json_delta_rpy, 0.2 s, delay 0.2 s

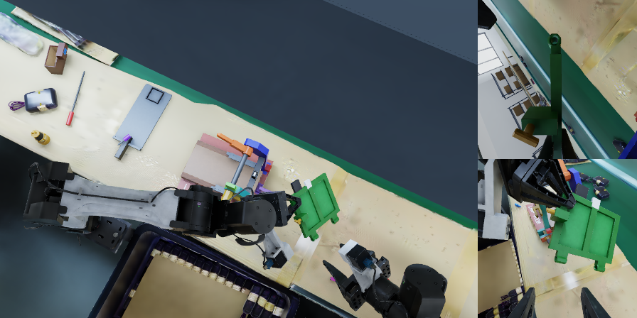R 178 -189 229, 28 78 -56, 93 -37 -5, 47. L 242 -67 226, 61 -58 -54, -17 57 -80, 8. Camera 64 -26 1053, 24 12 -96, 45 -89 0

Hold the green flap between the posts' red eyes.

{"right": {"position": {"x": -0.8, "y": -0.9, "z": 1.1}, "rotation": {"roll": 0.5, "pitch": -0.8, "yaw": -0.1}, "grip": 0.51}, "left": {"position": {"x": -2.6, "y": -2.2, "z": 2.4}, "rotation": {"roll": -4.8, "pitch": 2.6, "yaw": 3.8}, "grip": 0.00}}
